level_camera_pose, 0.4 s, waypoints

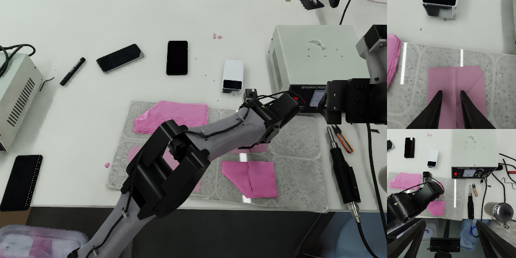R 279 379 271, 0 86 51, 100 1 0, 92. L 152 671 388, -1 87 49, 100 1 1, 34. Camera 701, 0 86 51, 100 0 0
R570595318500586551600501500092 L538668347499587549600501501034

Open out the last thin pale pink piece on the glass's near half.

L538668347499587549600501501000
